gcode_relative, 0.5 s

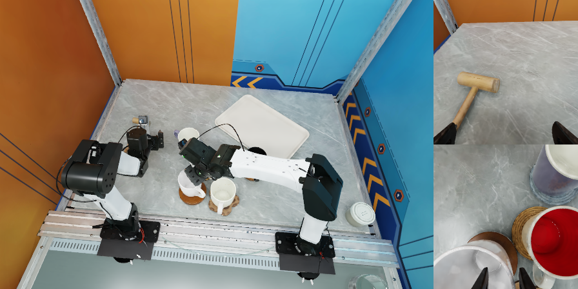R 191 97 118, 32 38 -87, 75 -66 -1, 29. L 381 321 66, 91 14 -40, 12 -99 -7, 93. Camera -192 10 867, 56 2 -83, 8 -100 3

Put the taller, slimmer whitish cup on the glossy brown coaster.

T1 G91 G1 X0.5 Y-2.5 Z53.3 A0.2 B0.0 C-0.4 S29.7
